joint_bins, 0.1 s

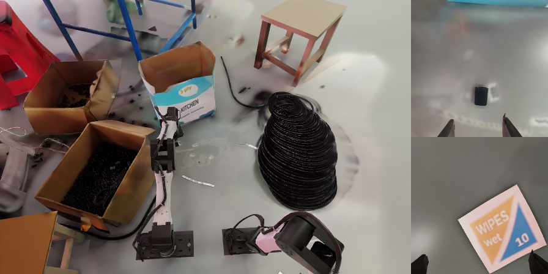R joints -136 100 33 -10 9 37, -210 -342 130, -26 -5 -96, -12 99 -2, 92. L joints -1 165 139 -46 -5 -21, 597 177 90, 31 9 -95, 35 -94 2, 42. Camera -149 1 1165, 56 -1 -83, -5 -100 -2

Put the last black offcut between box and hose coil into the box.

122 134 129 132 129 131 255 128 128 128 129 128 128 118
